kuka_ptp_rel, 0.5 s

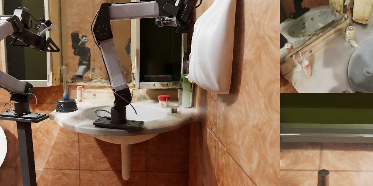R joints -67 73 79 -26 -74 -112, 266 -444 417, 99 13 -9, 8 3 100, 20. L joints 8 27 56 -60 35 20, 166 157 303, 77 -48 -43, -53 -85 -1, 59. Camera -885 -560 331, 95 26 -20, 26 -96 0

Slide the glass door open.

R: PTP_REL {A1 -0.13, A2 0.48, A3 0.23, A4 0.06, A5 -0.11, A6 -0.19}
R: GRIP(16.3)
L: GRIP(59.8)
